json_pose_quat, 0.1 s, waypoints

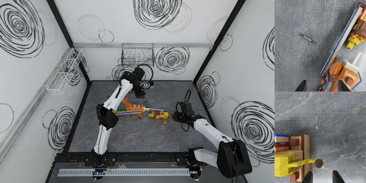R 286 -239 72, 50 18 -85, -13 -95 -28, 28. L 391 27 220, 21 -33 -92, -93 -35 -9, 41. Camera -126 65 886, 64 -1 -77, 0 -100 1
{"right": {"position": [0.286, -0.239, 0.072], "rotation": [0.118, -0.955, 0.100, -0.251], "gripper": 0.028}, "left": {"position": [0.391, 0.027, 0.220], "rotation": [0.074, 0.801, -0.565, 0.184], "gripper": 0.041}}

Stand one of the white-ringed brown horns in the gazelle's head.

{"right": {"position": [0.284, -0.240, 0.090], "rotation": [0.123, -0.953, 0.101, -0.259], "gripper": 0.029}, "left": {"position": [0.421, 0.020, 0.215], "rotation": [0.067, 0.870, -0.433, 0.227], "gripper": 0.040}}
